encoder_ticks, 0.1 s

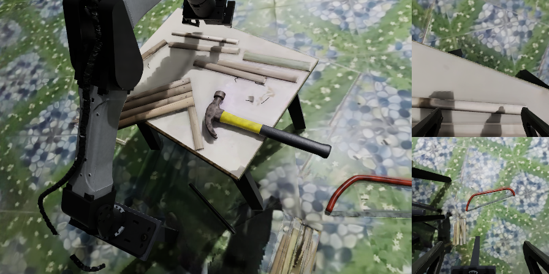R joints -13 78 98 -84 -6 -11, 278 -354 299, 46 0 -89, -1 -100 -1, 93. L joints -4 144 132 -56 -3 -10, 575 279 48, 37 2 -93, 11 -99 2, 93. Camera 56 0 547, 33 30 -89, 36 -91 -17
1903,2934,3166,1095,1979,1928,93,2004,3689,3545,1415,2018,1936,93

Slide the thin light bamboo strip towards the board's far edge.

1903,2934,3166,1095,1979,1928,93,2015,3659,3528,1407,1965,1787,93
